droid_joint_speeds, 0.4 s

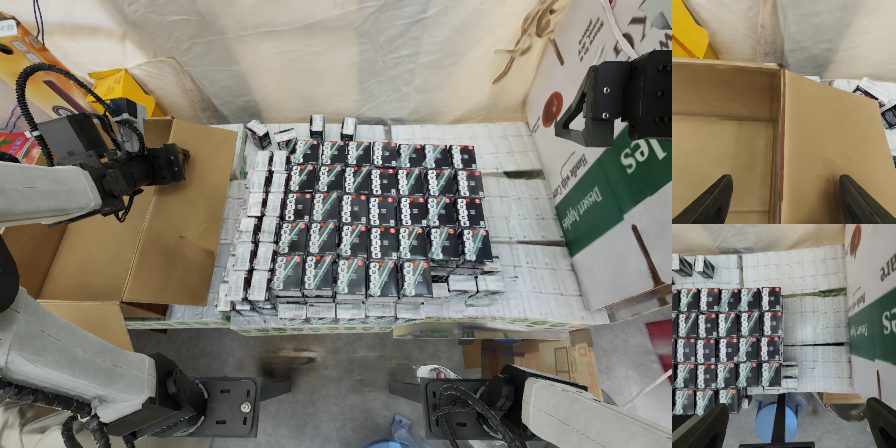R joints -13 77 98 -84 -6 -11, 275 -278 392, 46 -1 -89, -2 -100 0, 94. L joints 23 105 49 15 21 10, 435 349 137, 78 -6 -62, 1 -99 11, 74. Camera 44 3 642, 43 1 -90, 1 -100 -1

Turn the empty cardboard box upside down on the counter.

[0.00, 0.00, 0.00, 0.00, 0.00, 0.00, 0.00, -0.01, 0.00, -0.01, 0.01, -0.01, -0.02, 1.00]
